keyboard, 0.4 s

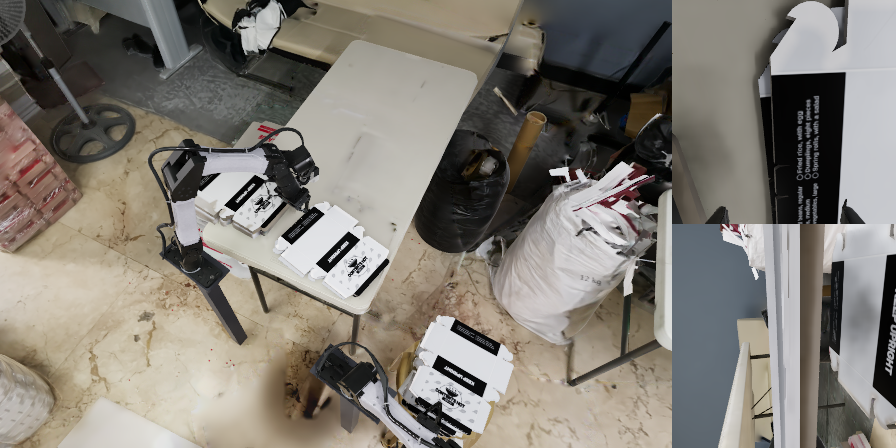R 281 1303 231, 61 17 78, -10 99 -13, 10. L -128 1102 802, 23 97 4, 73 -15 -67, 51. Camera 1178, -1 83 55, 100 1 0

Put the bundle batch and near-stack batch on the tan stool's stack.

R> f16 x10 L> x1
